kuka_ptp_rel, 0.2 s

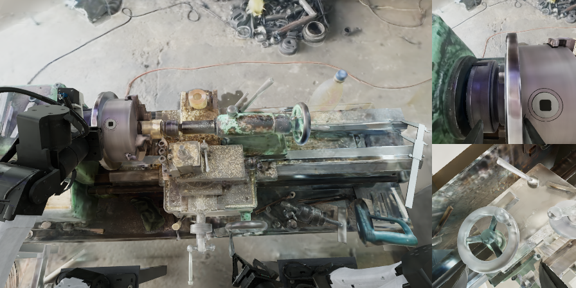R joints 111 72 36 -50 50 -42, 55 -94 1024, 69 31 -65, 22 76 61, 65. L joints -14 73 80 -53 -13 -7, 344 262 1222, 71 6 -70, 0 -100 -8, 35. Camera 70 -24 1766, 39 -1 -92, -4 -100 -1

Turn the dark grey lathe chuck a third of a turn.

R: PTP_REL {A1 4.18, A2 -0.66, A3 -5.01, A4 2.79, A5 2.05, A6 -0.98}
R: GRIP(63.6)
L: PTP_REL {A1 2.36, A2 18.34, A3 25.79, A4 -20.20, A5 3.54, A6 0.45}
L: GRIP(36.1)
